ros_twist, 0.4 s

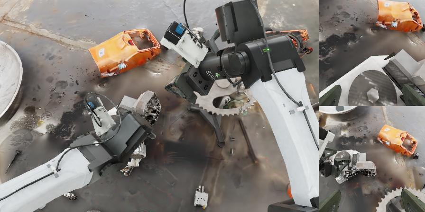R 417 -55 292, 30 63 -72, 91 -42 0, 91. L 350 118 126, 70 24 -67, 49 -85 20, 92. Camera 63 -29 800, 47 3 -88, 5 -100 0

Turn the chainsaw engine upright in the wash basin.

right_twist: {linear: {x: 0.001, y: -0.001, z: 0.000}, angular: {x: 0.00, y: 0.00, z: 0.00}}
right_gripper: {position: 0.092}
left_twist: {linear: {x: 0.001, y: -0.002, z: 0.001}, angular: {x: 0.00, y: 0.01, z: 0.00}}
left_gripper: {position: 0.092}
